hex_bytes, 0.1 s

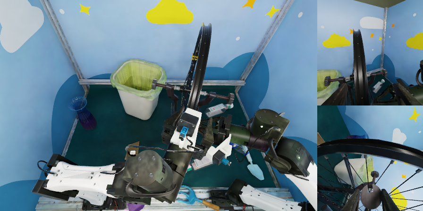R 158 451 267, -89 24 39, -18 -97 19, 32. L 102 320 218, 45 -14 88, 89 -4 -46, 68. Camera 870, 3 79 62, 100 -3 0

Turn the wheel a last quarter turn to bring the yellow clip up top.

800800800800800800B1F8917E88DA8217FB7BF3C1
